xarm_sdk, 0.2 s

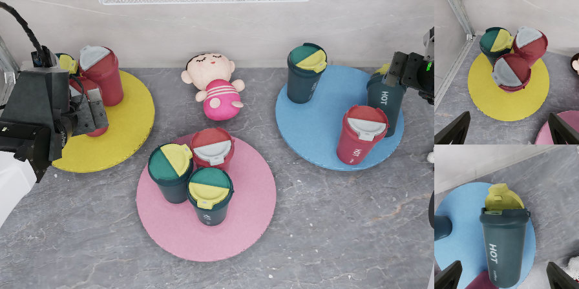R 556 -378 159, 44 12 -89, -25 -94 -25, 93. L 445 289 236, 72 19 -67, 27 -96 1, 93. Camera -4 -6 866, 51 3 -86, 1 -100 -2
right.set_servo_cartesian([555.6, -378.2, 159.0, -164.6, -22.3, -20.6])
right.set_gripper_position(843)
left.set_servo_cartesian([444.8, 289.5, 235.8, 179.2, -48.1, 16.1])
left.set_gripper_position(848)

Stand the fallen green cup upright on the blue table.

right.set_servo_cartesian([554.7, -375.2, 137.7, -164.3, -20.0, -19.7])
right.set_gripper_position(850)
left.set_servo_cartesian([444.8, 289.5, 235.8, 179.3, -48.0, 16.0])
left.set_gripper_position(850)
